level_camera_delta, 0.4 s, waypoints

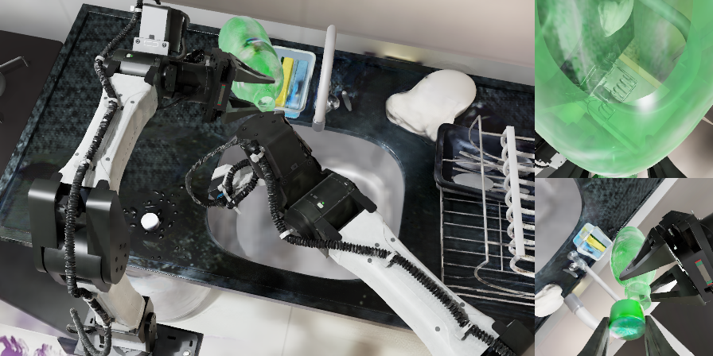R 6 732 416, -13 54 83, -59 -72 37, 31. L -7 759 491, 93 35 5, 26 -78 57, 45. Camera 1029, 0 91 41, 100 0 0

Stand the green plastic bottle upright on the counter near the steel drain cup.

R499482512509502504469 L498498518509499498455
